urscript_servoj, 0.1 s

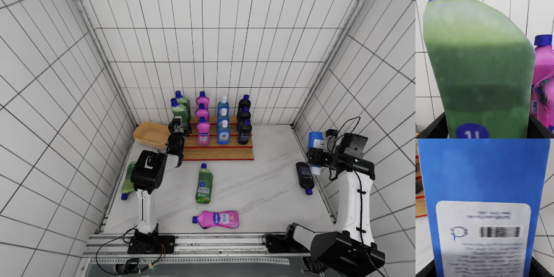R joints -28 66 73 -54 -11 -12, 293 -420 281, 68 -12 -72, -19 -98 -1, 72. L joints -14 122 66 69 -11 3, 572 203 229, 97 0 22, 0 -100 1, 77. Camera -120 54 889, 64 0 -76, 0 -100 -1
servoj([-0.4800, 1.1544, 1.2804, -0.9491, -0.2005, -0.2043]) # right
rq_move(56) # right
servoj([-0.2407, 2.1303, 1.1464, 1.2085, -0.1998, 0.0465]) # left
rq_move(41) # left

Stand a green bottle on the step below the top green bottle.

servoj([-0.4068, 1.1272, 1.2032, -0.9351, -0.0842, -0.0261]) # right
rq_move(98) # right
servoj([-0.2232, 2.1810, 1.2101, 1.1824, -0.1626, 0.0527]) # left
rq_move(82) # left
